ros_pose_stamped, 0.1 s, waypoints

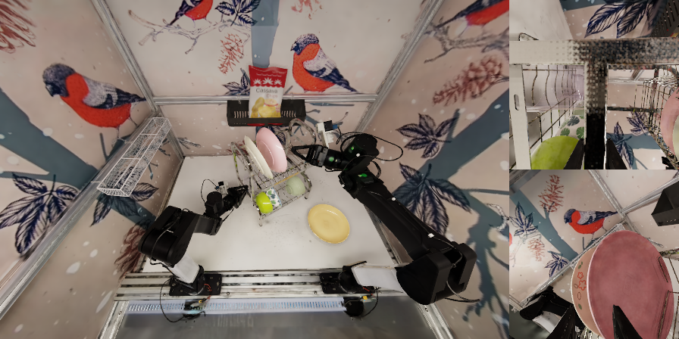R 345 -80 430, 30 95 8, 75 -18 -64, 32. L 372 108 146, 71 -70 -10, 6 -8 100, 19. Camera -48 62 797, 64 0 -77, -1 -100 -1
right_pose: {position: {x: 0.3447, y: -0.0796, z: 0.4295}, orientation: {x: -0.651, y: -0.193, z: -0.408, w: 0.610}}
right_gripper: {position: 0.0324}
left_pose: {position: {x: 0.3720, y: 0.1084, z: 0.1462}, orientation: {x: 0.684, y: 0.281, z: 0.264, w: 0.618}}
left_gripper: {position: 0.0187}

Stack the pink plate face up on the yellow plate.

right_pose: {position: {x: 0.3459, y: -0.0614, z: 0.4269}, orientation: {x: -0.654, y: -0.188, z: -0.408, w: 0.609}}
right_gripper: {position: 0.0334}
left_pose: {position: {x: 0.3729, y: 0.1101, z: 0.1450}, orientation: {x: 0.684, y: 0.286, z: 0.264, w: 0.616}}
left_gripper: {position: 0.0053}
